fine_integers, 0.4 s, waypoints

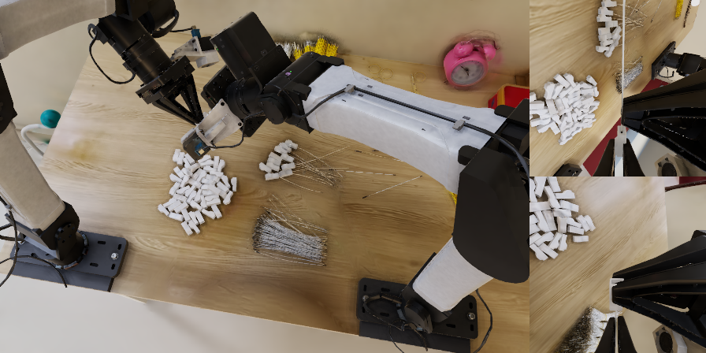R 256 79 156, 30 59 -75, 34 67 66, 5. L 228 109 155, -39 -64 -66, -21 -64 74, 9. Camera -102 -63 704, 40 6 -91, 16 -99 0
25607,7896,15588,6544,27128,10208,463,22825,10943,15475,22742,-4486,-3591,893

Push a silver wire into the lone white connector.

25228,7372,16686,6583,27208,10218,1700,22873,10900,15400,22739,-4468,-3557,0
